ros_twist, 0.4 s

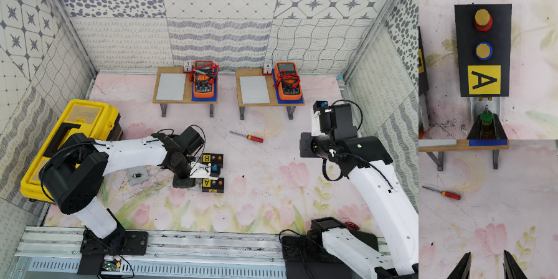R 258 -273 213, 58 0 -81, 0 -100 1, 36. L 200 77 38, -1 -26 -96, -100 4 0, 11. Camera -143 -3 863, 53 3 -85, 3 -100 -2

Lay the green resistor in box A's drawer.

right_twist: {linear: {x: 0.000, y: 0.000, z: 0.000}, angular: {x: 0.00, y: 0.00, z: 0.00}}
right_gripper: {position: 0.036}
left_twist: {linear: {x: 0.003, y: -0.001, z: -0.006}, angular: {x: 0.06, y: 0.01, z: 0.02}}
left_gripper: {position: 0.000}
